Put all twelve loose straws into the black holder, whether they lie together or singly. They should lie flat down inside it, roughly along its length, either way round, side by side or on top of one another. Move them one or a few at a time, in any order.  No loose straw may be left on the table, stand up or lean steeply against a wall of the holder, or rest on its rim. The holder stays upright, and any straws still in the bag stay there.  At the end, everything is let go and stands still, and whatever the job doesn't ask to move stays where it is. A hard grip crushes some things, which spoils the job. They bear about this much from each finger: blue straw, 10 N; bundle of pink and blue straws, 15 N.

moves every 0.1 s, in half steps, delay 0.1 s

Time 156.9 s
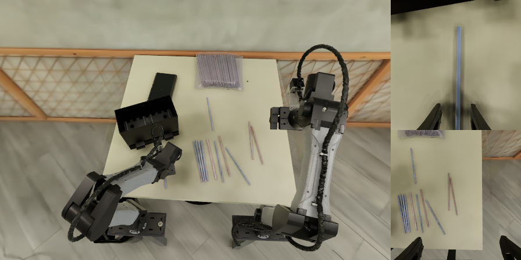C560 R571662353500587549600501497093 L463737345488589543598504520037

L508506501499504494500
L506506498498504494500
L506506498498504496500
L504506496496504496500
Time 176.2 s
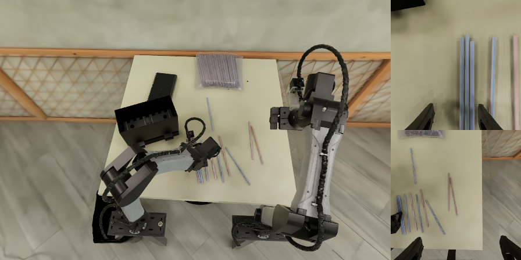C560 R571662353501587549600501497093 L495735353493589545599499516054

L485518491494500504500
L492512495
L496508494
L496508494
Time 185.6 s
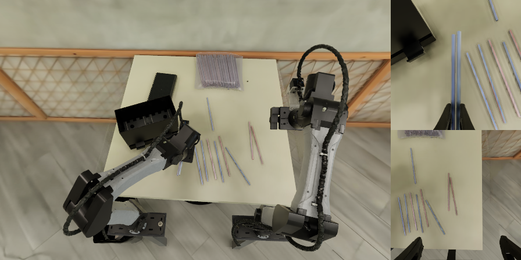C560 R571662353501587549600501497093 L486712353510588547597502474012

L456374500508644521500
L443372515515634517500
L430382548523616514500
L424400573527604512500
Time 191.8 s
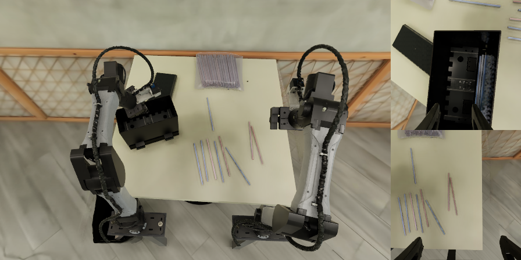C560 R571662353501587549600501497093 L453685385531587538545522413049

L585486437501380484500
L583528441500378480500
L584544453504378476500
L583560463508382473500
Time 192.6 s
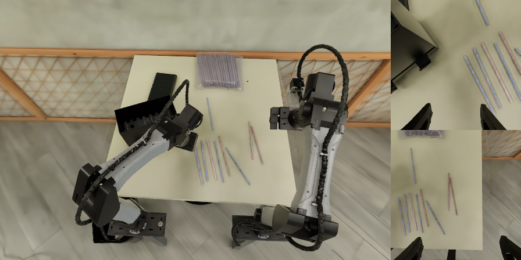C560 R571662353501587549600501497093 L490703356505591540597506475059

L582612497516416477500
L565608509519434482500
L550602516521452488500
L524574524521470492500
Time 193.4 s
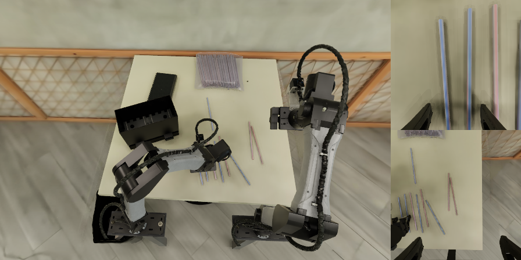C560 R571662353501587549600501497093 L504737348494593537599501512059

L492508523516492505500
L488504521514492505500
L488504519512494505500
L487504517510494505500
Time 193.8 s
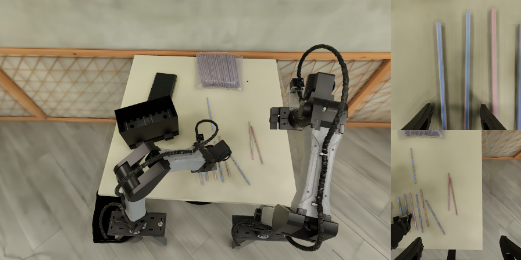C560 R571662353501587549600501497093 L505738349495592539599500513059

L489504515510494505500
L489504513510494505500
L489506513510494505500
L489504513508496505500
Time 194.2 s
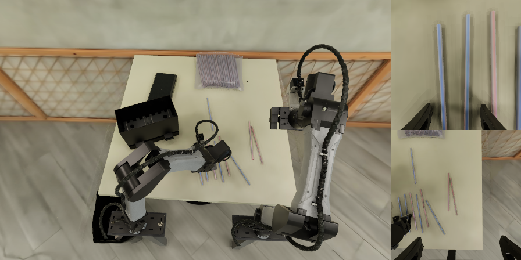C560 R571662353501587549600501497093 L504738350495591541599500513059

L491504509506496505500
L492504503
L492506501
L492504499
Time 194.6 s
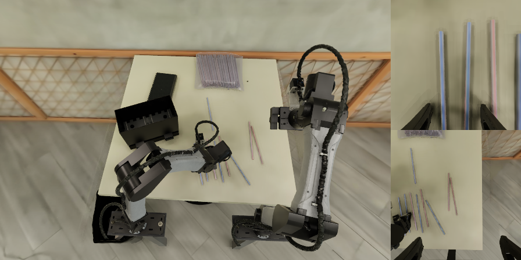C560 R571662353501587549600501497093 L504738351493590544599500514059

L492504499
L494504499
L494506497
L494506497498500502460
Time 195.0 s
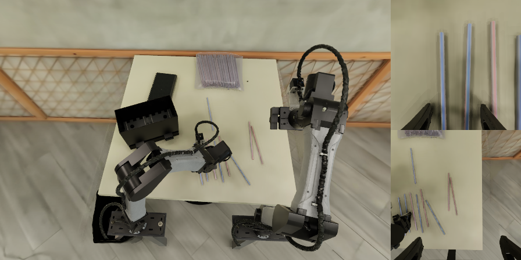C560 R571662353501587549600501497093 L504738352493589545599500515059

L494504497498500502460
L496506494496500502469
L498504494494500501490
L498504494494500501495
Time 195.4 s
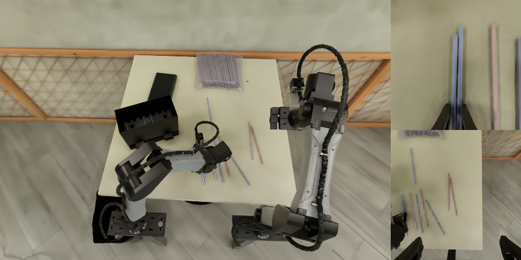C560 R571662353501587549600501497093 L504738352492588546599501515014

L499504494
L499504494
L499504494
L508480503499494492500
L517456513505486484500
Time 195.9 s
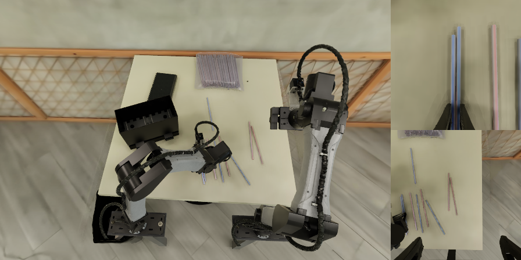C560 R571662353501587549600501497093 L504738352492588546599501516012

L501420514505494486500
L487382517507504489500
L478354524508542495500
L476342530510578499500
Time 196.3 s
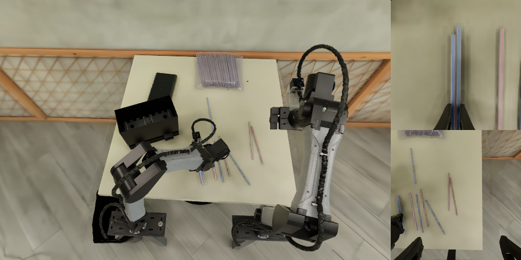C560 R571662353501587549600501497093 L500732352491589544598501517012

L470348525507610509500
L465360513504632518500
L456366498504648524500
L451358490506660524500
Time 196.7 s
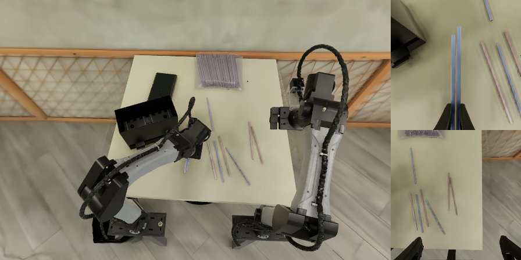C560 R571662353501587549600501497093 L492714356507590542597504474012

L438352505515646517500
L425346520525632512500
L408362546533612507500
L403378560537598505500
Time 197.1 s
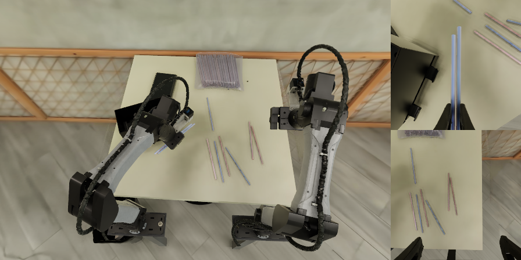C560 R571662353501587549600501497093 L478697361522592534567511427012

L406420576532582503500
L410452594528570504500
L420478595522554502500
L430484594522542500500
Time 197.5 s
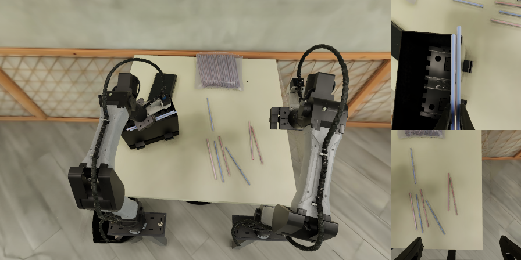C560 R571662353501587549600501497093 L457690375529590532543518412012

L454476574522530498500
L473466556522520496500
L493458533520514494500
L506452520520510494500
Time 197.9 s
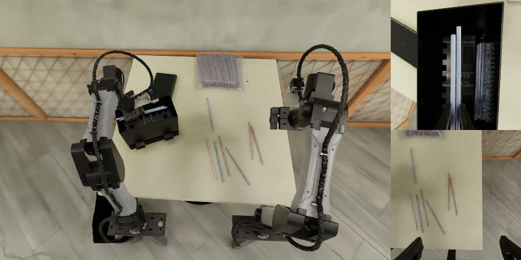C560 R571662353501587549600501497093 L447694386532590530534519408012

L509452513518508495500
L511452513518506495500
L509452513518506495500
L509452513518506495500
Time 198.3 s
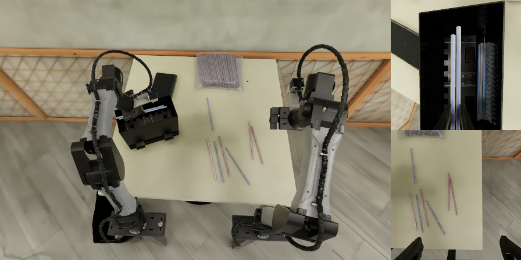C560 R571662353501587549600501497093 L447694386533589530532519407012

L507458511516504497500
L504468506510502499500
L502478502508502499500
L500482500506500499500
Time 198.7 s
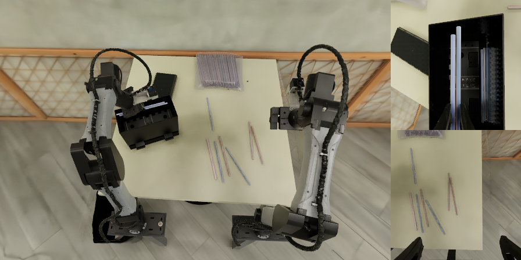C560 R571662353501587549600501497093 L448690388536587533531523408012

L500488498
L498494500
hold
hold
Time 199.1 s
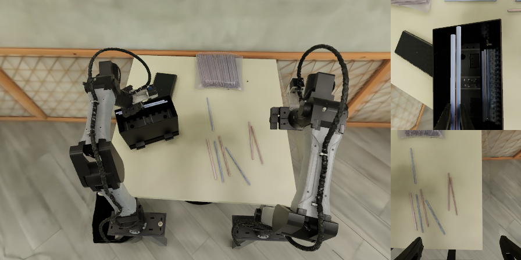C560 R571662353501587549600501497093 L448688388536586536530525408012

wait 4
L500504500
L500504500
L500504500
L500504500
L500504500
hold
hold
L500526502494500499500
L500548502488500495500
L502584502477500492500
L502618502469500489500
L502622496467500489500
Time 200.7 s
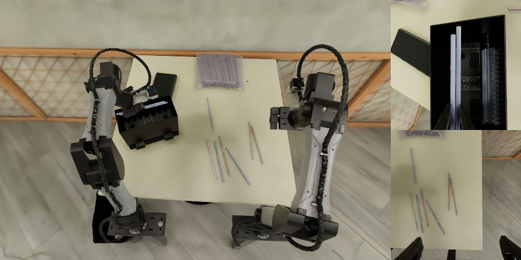C560 R571662353501587549600501497093 L448693388537587532531521407012

L503608494471500488500
L505578494477502490500
L505560494483502491500
L507554489485502491500
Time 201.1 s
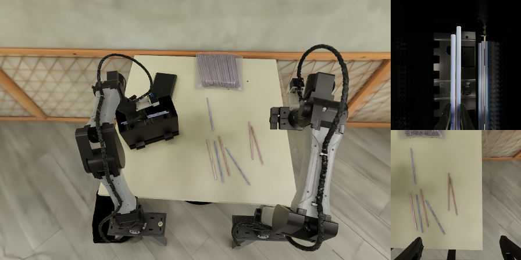C560 R571662353501587549600501497093 L448708388540590519532506405012

L505550490485500491500
L505540488487502493512
L507532487490502495512
L507522487492502495507
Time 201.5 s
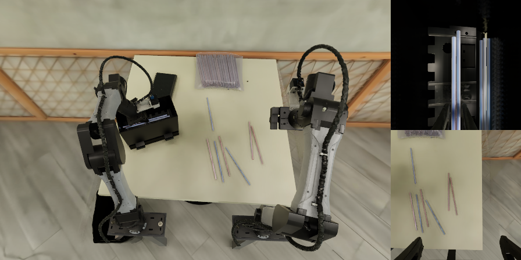C560 R571662353501587549600501497093 L447713388541590516532502405020

L507518489494502495500
L507518487494502495500
L507518487494502495500
L505518490494502497500
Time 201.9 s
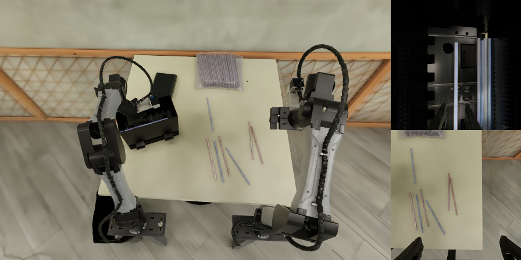C560 R571662353501587549600501497093 L448713388542590515532501405024

L503512494
L502506496
L502502496
hold
